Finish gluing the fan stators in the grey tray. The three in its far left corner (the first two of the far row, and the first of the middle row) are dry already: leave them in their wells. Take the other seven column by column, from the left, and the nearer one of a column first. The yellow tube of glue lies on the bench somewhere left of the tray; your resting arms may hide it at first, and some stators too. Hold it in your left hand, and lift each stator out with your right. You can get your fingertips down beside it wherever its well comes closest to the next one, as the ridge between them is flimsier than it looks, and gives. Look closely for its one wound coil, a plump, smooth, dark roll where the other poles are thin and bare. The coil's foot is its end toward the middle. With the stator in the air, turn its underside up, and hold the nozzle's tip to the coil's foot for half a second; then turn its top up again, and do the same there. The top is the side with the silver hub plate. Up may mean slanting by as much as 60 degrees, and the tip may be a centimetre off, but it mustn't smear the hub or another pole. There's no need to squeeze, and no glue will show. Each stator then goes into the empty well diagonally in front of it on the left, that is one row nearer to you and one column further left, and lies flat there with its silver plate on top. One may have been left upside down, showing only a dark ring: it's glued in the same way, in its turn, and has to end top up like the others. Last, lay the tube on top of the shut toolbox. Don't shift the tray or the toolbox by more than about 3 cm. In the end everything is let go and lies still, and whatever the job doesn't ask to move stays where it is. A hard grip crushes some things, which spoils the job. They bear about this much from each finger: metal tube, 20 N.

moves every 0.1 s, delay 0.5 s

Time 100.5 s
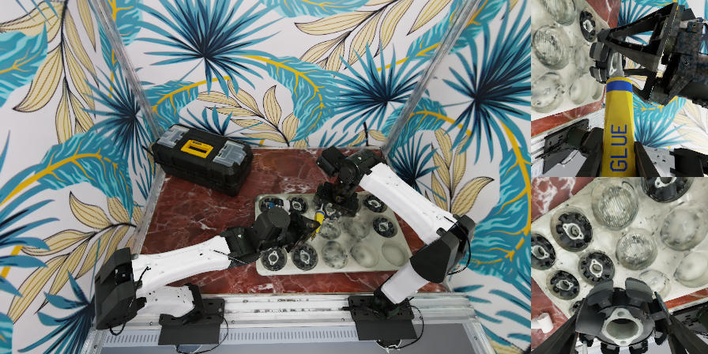C552 R557669348500600509591504460082 L537653323587534537530406517028

R519555456498468503490 L461470523543510539500
R513553464499469503490 L462484531549516545500
R504545482502477504490 L463496532550523548500
R499539494503484504490 L466497524548530549500
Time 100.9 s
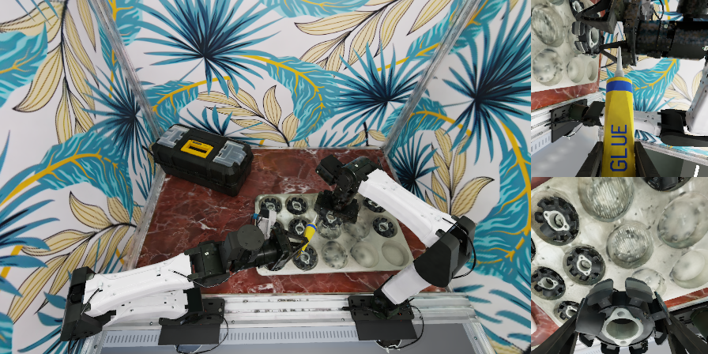C552 R561679340503600502595498468082 L527641308590531532530405506028

R496525503504491505490 L467492518546536546500
R495516507504494504490 L468486515544540543500
R496507506503497503490 L472488509539539538500
R498504503502498502490 L476491504534538533500
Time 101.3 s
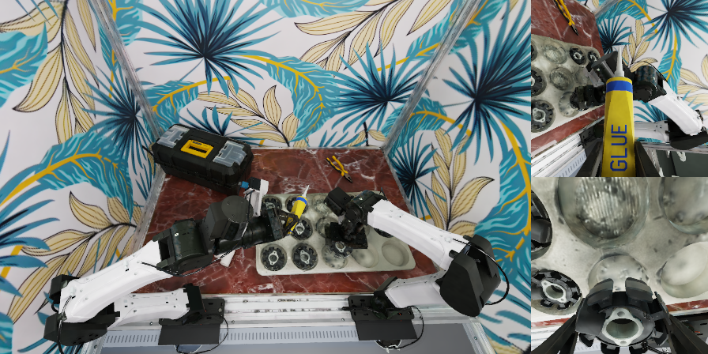C552 R569698324504600496600495496082 L516624320579541545558426465028

R500503500 L485501495523532525500
R502503498 L491505491514524518500
R502502497 L497509487506517511500
R503502497 L499508488501511506500
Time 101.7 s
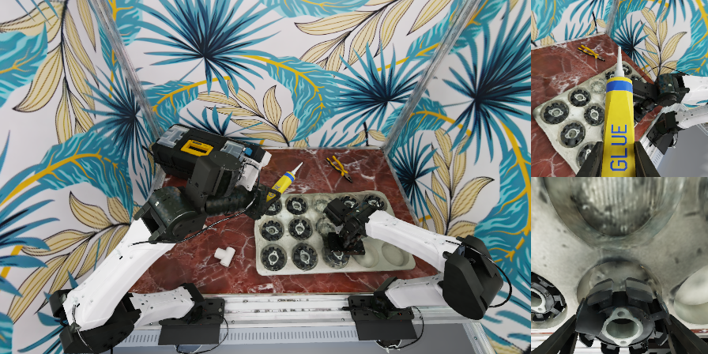C552 R567704325501600500600499503082 L505614332571552547565478427028

R502502497 L500506491499507503500
R502501498 L501504492498505501500
L502503494498503501500
L501503494498502500500
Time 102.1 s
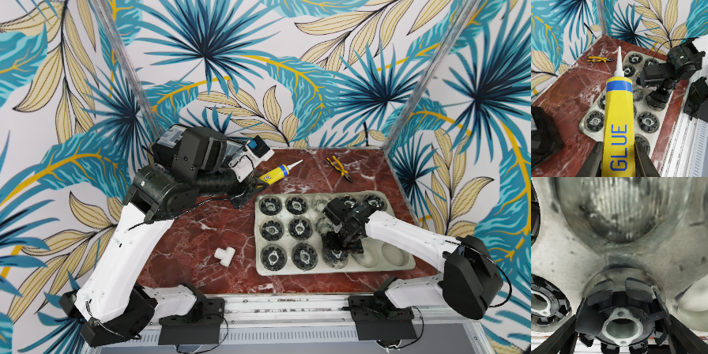C552 R567704326500600501600500503082 L501612333570557543548507412028

L501503495
L501502496
L501502497
L500502498
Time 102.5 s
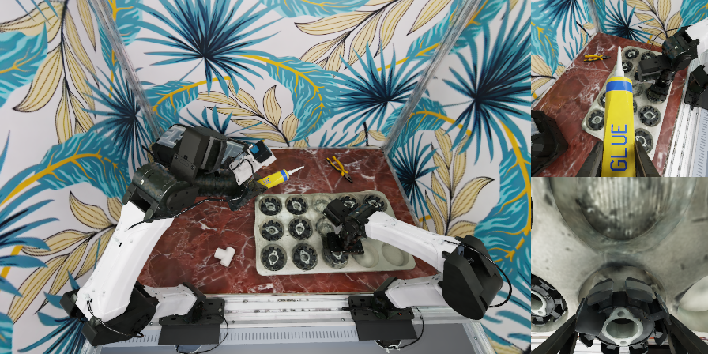C552 R567705325501600500600499505082 L501613332570559540544509410028

L500502499
L499502499
hold
hold
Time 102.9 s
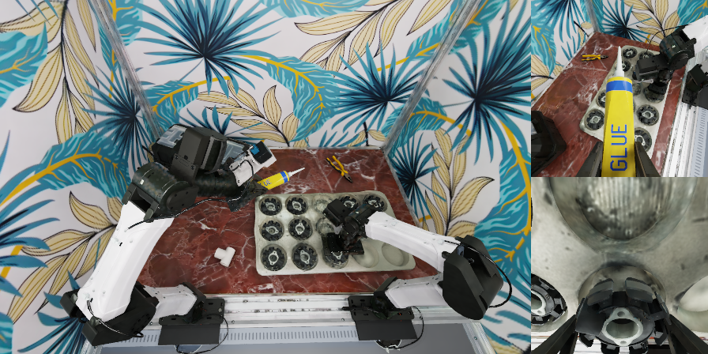C552 R567705325501600500600499505082 L501613332571559539543508410028

hold
hold
hold
hold
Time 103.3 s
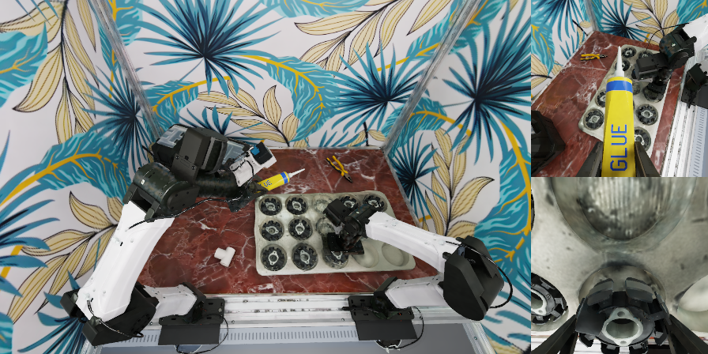C552 R567705325500600500600500505082 L501614331571560538543508410028

hold
R499504501
R498508501
R498518502
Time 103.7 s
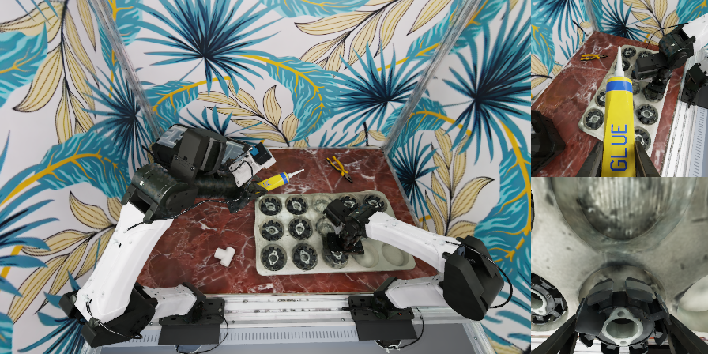C552 R567705325500600500600500505082 L501613331571559539543508410028

R498526502
R498526502
R497521504
R495512506
R496507505
R497504504500500500514
R498504502500500500510
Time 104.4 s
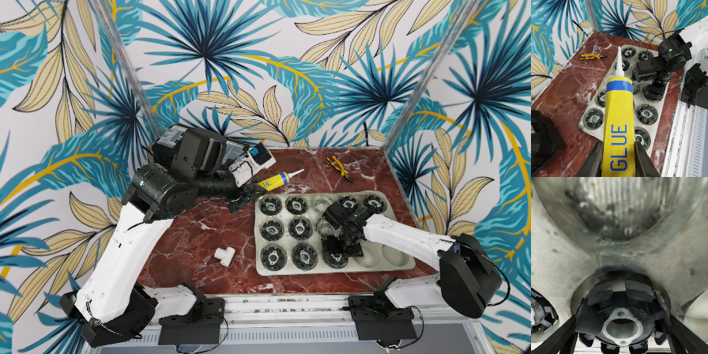C552 R568711324502600498600499505082 L501613331571559539543508410028

R499504501499500500509
R499504501
R500493501
R500482500
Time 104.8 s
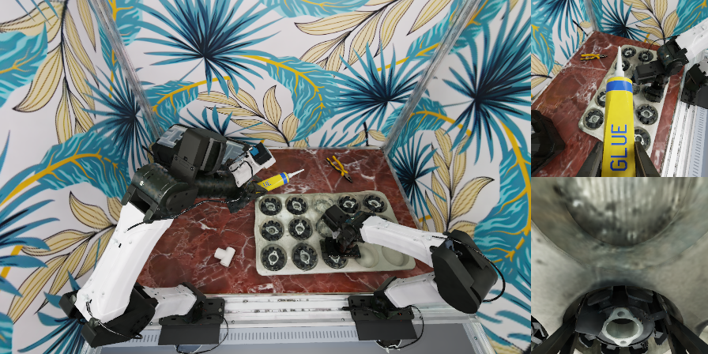C552 R567713325500600500600500505082 L501613331571559539543508410028

R500463501
R500448501
R508455512
R518471519
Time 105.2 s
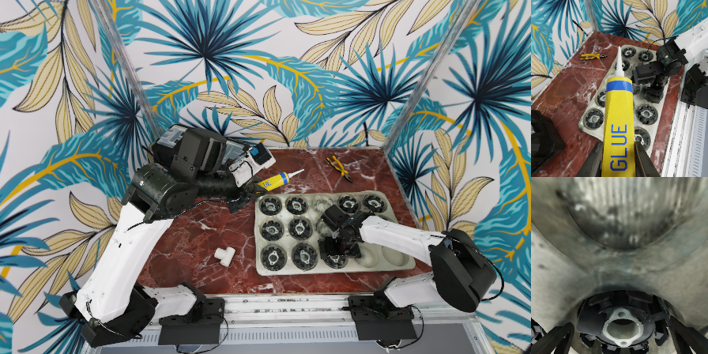C552 R567714325500600500600500505091 L501613331571559539543508410028

R533489540496499496500
R539497557496497496500
R542498576498495498500
R542497583500493499500
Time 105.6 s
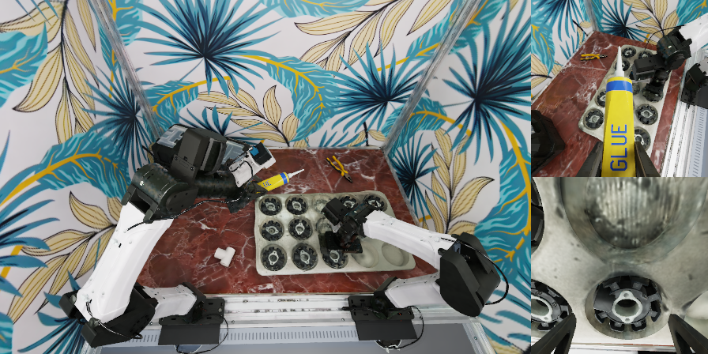C552 R565704328498600502600502504091 L501613331571559539543508410028

R541497583500492499500
R539498579500491499500
R531506559499492499500
R523513542498493499500
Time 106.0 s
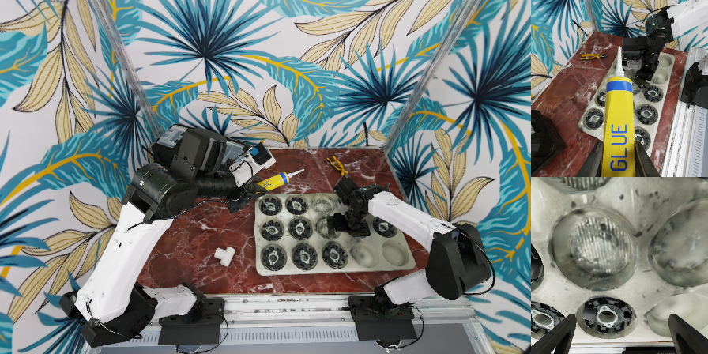C552 R577700347500600499600500497091 L501613331571559539543508410028

R512520518497494499500
R504522508497495499500
R500515502498497499500
R500510502
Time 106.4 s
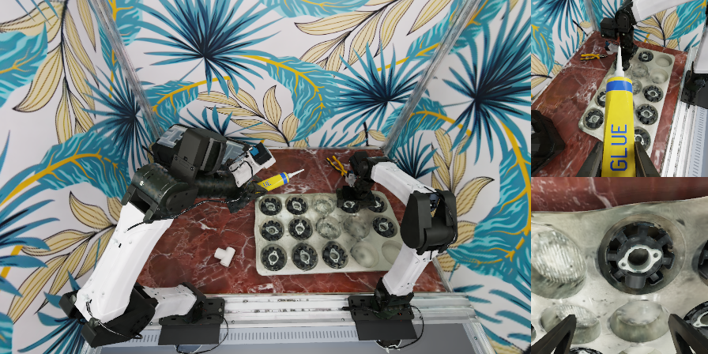C552 R590700376500600502600500499091 L501613331571559539543508410028

R500507500
R500506499
R500505498
R501505498
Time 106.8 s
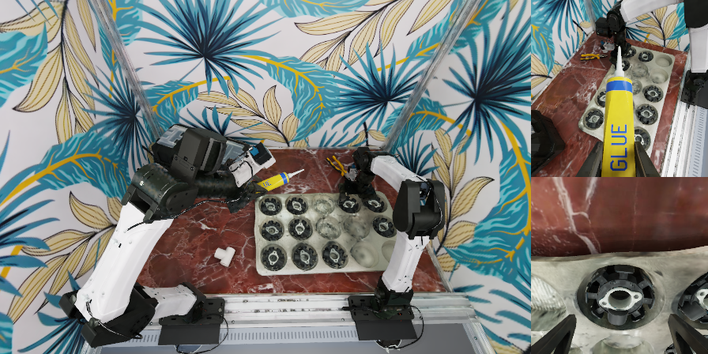C552 R593706381500600500600500503091 L501613331571559539543508410028

R501505498
R500504498
R500502498
hold
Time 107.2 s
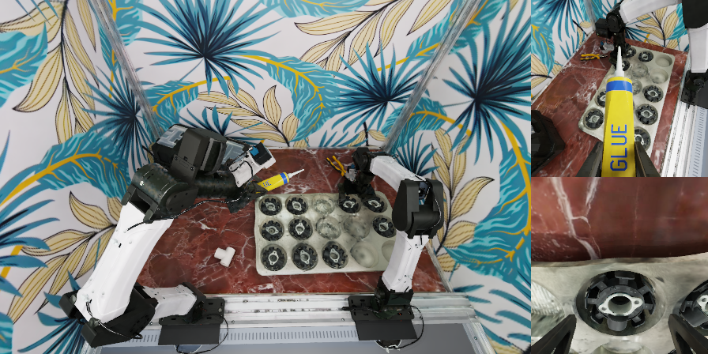C552 R593706381500600500600500503091 L501613331571559539543508410028

hold
hold
hold
R499506500
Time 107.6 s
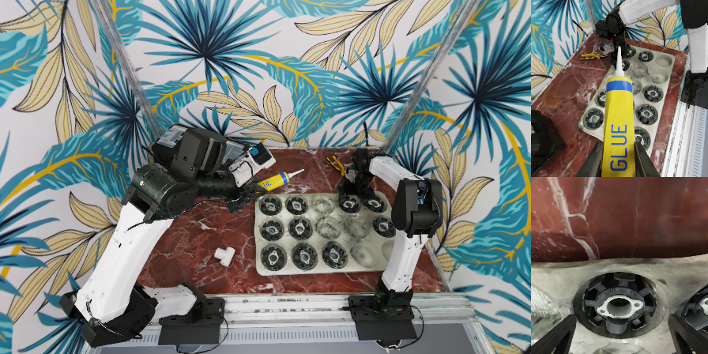C552 R593707381501600499600499504091 L501613331571559539543508410028

R498513501
R499518501
R499521502
R500514503
R500507504
R500501504
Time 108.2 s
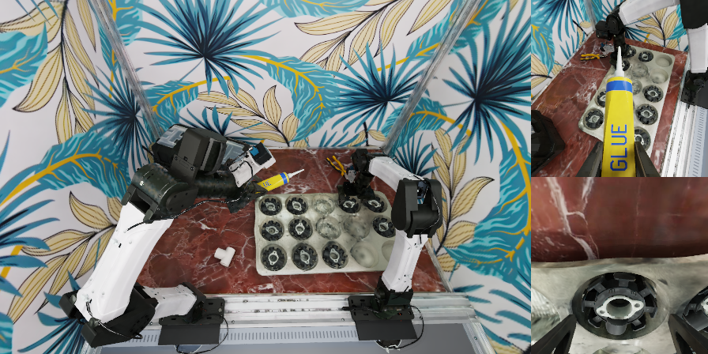C552 R593709380501600499600499504091 L501613331571559539543508410028

R500499503
hold
hold
hold
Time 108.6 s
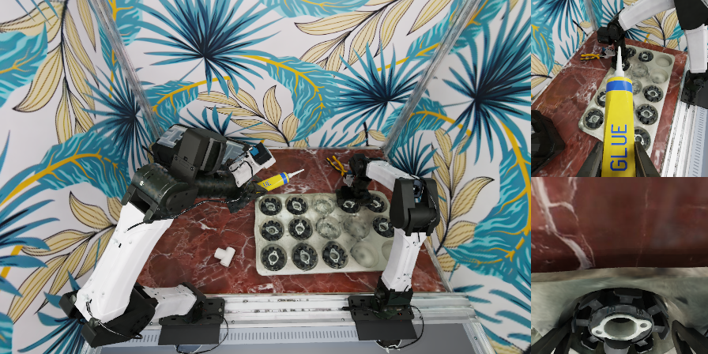C552 R593714380501600498600499504091 L501613331571559539543508410028

R500499501501501501475
R500499501501500501475
R500487501501500500485
R500474500500500500485
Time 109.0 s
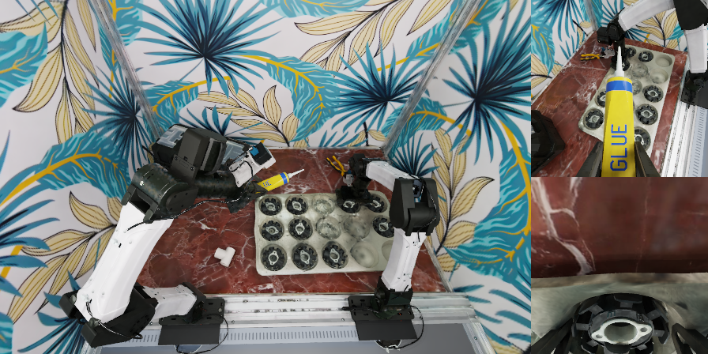C552 R593714380501600499600499504091 L501613331571559539543508410028

R498450501502501501485
R497427503504501501490
R487427507516504504490
R476434507526507507490
